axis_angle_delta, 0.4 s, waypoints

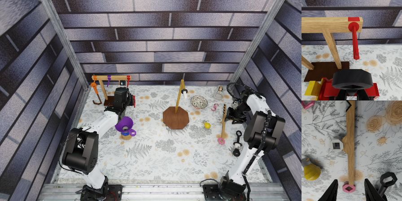R 371 -428 78, 5 12 -99, -34 -93 -13, 44. L 493 207 194, 90 -3 -43, -3 -100 -1, 16. Camera -120 59 893, 63 0 -78, 0 -100 0

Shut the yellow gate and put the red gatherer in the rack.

right position: 0.0 0.0 0.0; gripper: 4.4
left position: 1.3 -0.4 -0.1; rotation: -0.17 0.23 0.96 1.1; gripper: 0.0
